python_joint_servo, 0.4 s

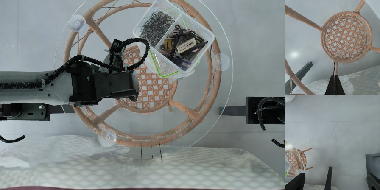R joints -12 76 98 -84 -6 -12, 271 -442 317, 48 0 -88, 1 -100 0, 94. L joints -82 98 51 -33 -17 -59, 95 104 14, 32 -11 -94, -35 -94 -1, 1. Camera -9 4 704, 7 2 -100, 1 -100 -2
right.servo_j([-0.216, 1.326, 1.715, -1.468, -0.106, -0.202])
right.gripper.move(0.094)
left.servo_j([-1.424, 1.717, 0.884, -0.573, -0.300, -1.035])
left.gripper.move(0.001)

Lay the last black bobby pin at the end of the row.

left.servo_j([-1.424, 1.613, 0.877, -0.574, -0.297, -1.027])
left.gripper.move(0.000)
